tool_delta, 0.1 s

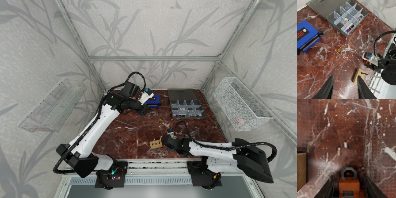R 162 781 195, -9 92 38, 97 0 24, 45. L -5 498 328, 64 72 26, 57 -23 -79, 36. Camera 798, -1 77 63, 100 1 0

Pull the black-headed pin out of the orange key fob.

R500501500500500502495 L500500500500500500501
